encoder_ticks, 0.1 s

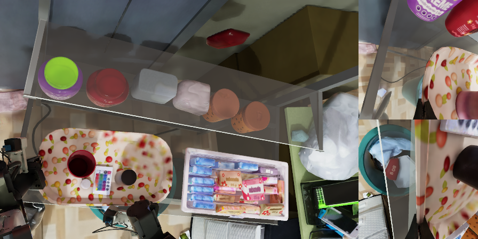R joints 37 96 30 0 20 -62, 268 -58 47, 51 -4 -86, 86 10 50, 4. L joints 25 113 33 28 38 -6, 359 248 43, 70 -34 -63, 8 -83 54, 5. Camera 261 245 1071, 26 -35 -90, 10 -92 39
2472,3136,2385,2046,2275,1344,4,2335,3336,2420,2362,2476,1981,5

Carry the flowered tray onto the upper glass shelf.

2476,3121,2387,2027,2282,1349,0,2336,3320,2420,2344,2474,1976,0
